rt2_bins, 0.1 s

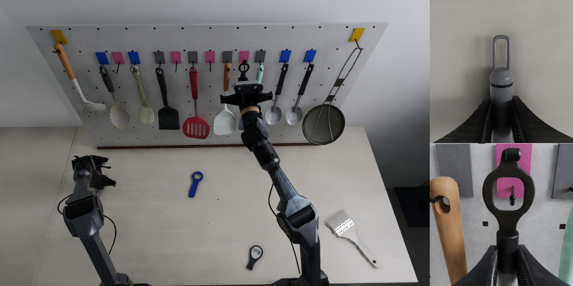R 579 -106 473, 100 6 -5, 6 -100 0, 16. L 434 471 15, 7 5 -100, -21 -98 -6, 16. Camera -115 23 1181, 54 -3 -84, -4 -100 1

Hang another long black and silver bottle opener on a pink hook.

0 129 128 126 128 128 128 255 128 128 130 128 128 128 255
